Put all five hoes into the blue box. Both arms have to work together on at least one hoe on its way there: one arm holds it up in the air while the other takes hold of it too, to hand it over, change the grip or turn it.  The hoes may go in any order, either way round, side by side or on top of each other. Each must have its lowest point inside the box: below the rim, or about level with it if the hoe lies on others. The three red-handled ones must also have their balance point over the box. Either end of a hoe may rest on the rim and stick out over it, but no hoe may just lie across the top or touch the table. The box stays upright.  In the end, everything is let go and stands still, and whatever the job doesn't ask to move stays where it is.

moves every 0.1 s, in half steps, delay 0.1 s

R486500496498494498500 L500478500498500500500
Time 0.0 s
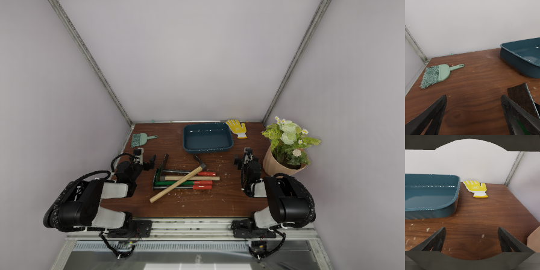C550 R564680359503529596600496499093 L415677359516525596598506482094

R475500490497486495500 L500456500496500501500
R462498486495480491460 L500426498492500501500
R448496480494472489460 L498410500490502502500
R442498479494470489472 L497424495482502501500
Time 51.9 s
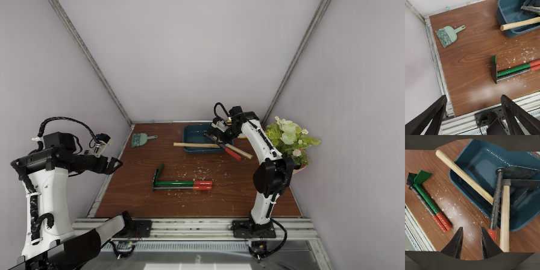C550 R522653362453587516564521574032 L399634323514585550596501472094

R456528459511478508500
R447536446511476508500
R456522457511480508500
R455518463513480508500
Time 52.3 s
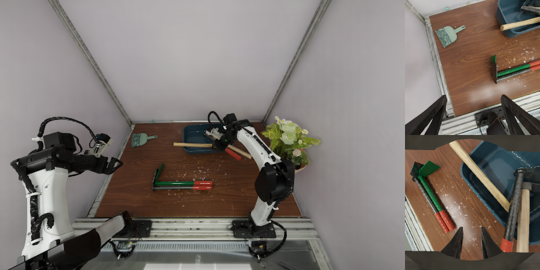C550 R515659355450585513555521581032 L399634323514585550596501472094

R453522461515478508500
R447536448513476508500
R456526455509480507500
R455524461511480508500
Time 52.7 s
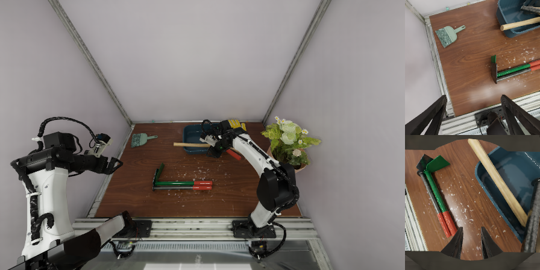C550 R507664348446583511544517588032 L399634323514585550596501472094

R453526461513480508500
R449536448513476508500
R458526455509480507500
R459524460511480508500
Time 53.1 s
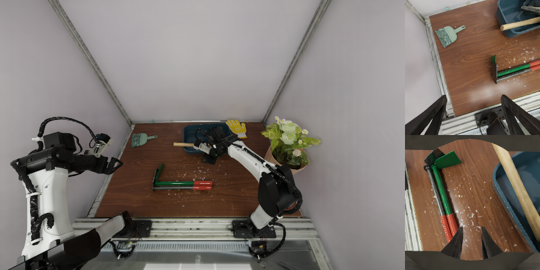C550 R499669341443582508534514593032 L399634323514585550596501472094

R456526459513480510500
R449536446513476510500
R458526455509482507500
R458524459509482507500
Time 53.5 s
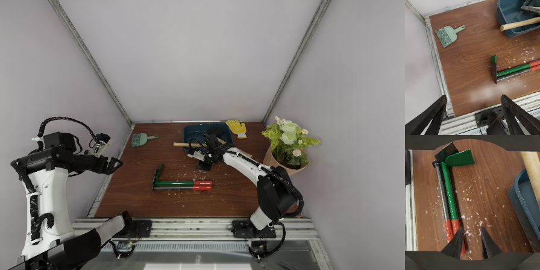C550 R492674334440580505522511597032 L399634323514585550596501472094

R455524461511482510500
R453536451511478508500
R462534454507482505500
R469528465507484505500
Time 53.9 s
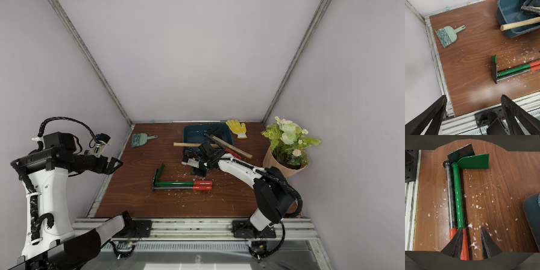C550 R484677327437578502511507599032 L399634323514585550596501472094

R474528474507488505500
R478534472506488503500
R482538471502490500500
R487538478500492500500
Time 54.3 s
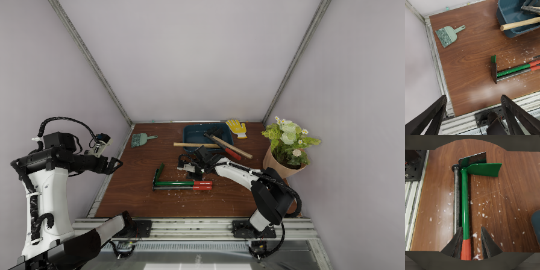C550 R478678323434575501504502600032 L399634323514585550596501472094

R492536483
R496536483498496498500
R499536482498496498500
R499536480499494496500
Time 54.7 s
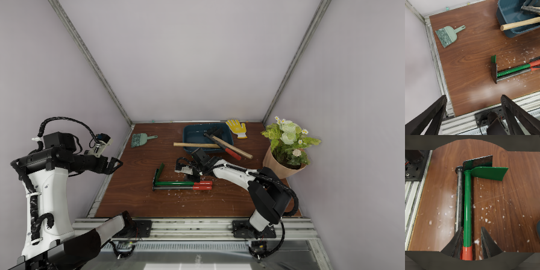C550 R475680321433574500500500600032 L399634323514585550596501472094

R499536480499494496500
R502534484499496496500
R508532489
R511530492497500495500
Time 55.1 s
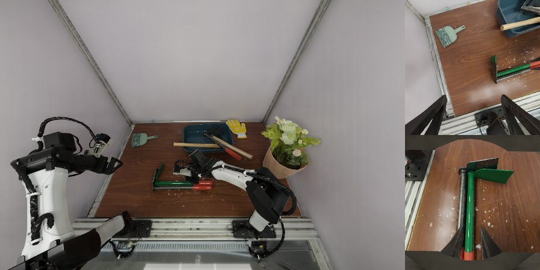C550 R473681320432573499497499600032 L399634323514585550596501472094

R513530492497500493500
R514530490495500493500
R513528492497502493500
R509518495
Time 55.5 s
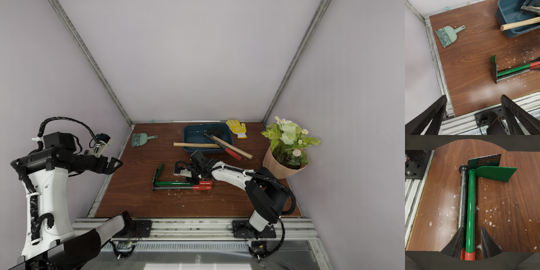C550 R474683319433574498497500600032 L399634323514585550596501472094

R504506501
hold
R497498504
hold
